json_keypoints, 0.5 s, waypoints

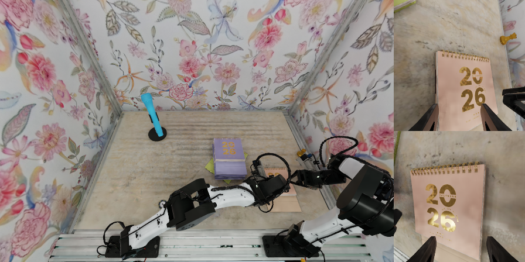R 244 -397 53, 23 45 -87, 0 -89 -46, 60. L 246 -266 60, 58 -49 -66, -4 -82 57, 50. Camera -61 60 798, 64 0 -77, 0 -100 0
{"right": {"points": [217.0, -450.2, 156.9, 244.4, -361.4, 71.3, 244.3, -432.1, 34.8]}, "left": {"points": [176.9, -207.5, 139.0, 244.4, -294.8, 80.4, 247.5, -237.9, 40.5]}}

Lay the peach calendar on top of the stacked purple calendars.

{"right": {"points": [219.4, -441.9, 131.0, 249.9, -354.6, 44.7, 247.4, -425.9, 8.7]}, "left": {"points": [178.0, -205.9, 108.4, 242.6, -293.4, 47.2, 246.2, -236.6, 8.5]}}
